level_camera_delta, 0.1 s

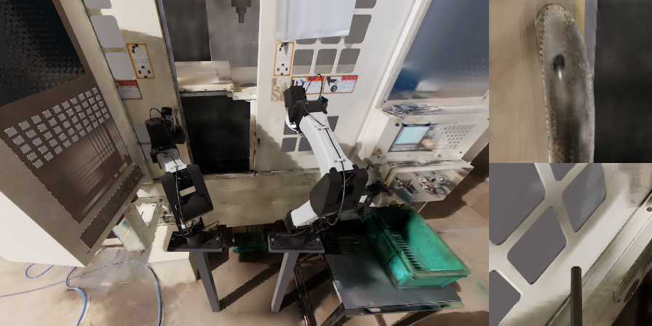R 255 374 682, 52 56 65, 67 21 -72, 4. L -289 403 755, 7 9 99, 100 0 -7, 12. Camera 869, 0 62 78, 100 0 0

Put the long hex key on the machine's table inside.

R468472512507480495496 L470500497499486499488
